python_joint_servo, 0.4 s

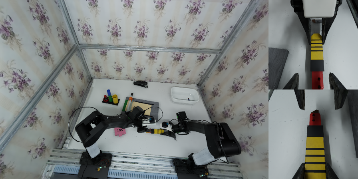R joints 9 92 31 -18 -51 -75, 210 -136 29, 0 78 -62, 100 1 0, 30. L joints -45 97 46 2 32 32, 214 -39 73, 1 -77 -64, -100 -1 0, 50. Camera -127 58 889, 65 4 -76, 7 -100 1
right.servo_j([0.160, 1.605, 0.547, -0.320, -0.885, -1.311])
right.gripper.move(0.030)
left.servo_j([-0.793, 1.699, 0.808, 0.038, 0.566, 0.556])
left.gripper.move(0.050)

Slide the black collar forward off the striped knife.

right.servo_j([0.162, 1.659, 0.514, -0.222, -0.882, -1.303])
right.gripper.move(0.023)
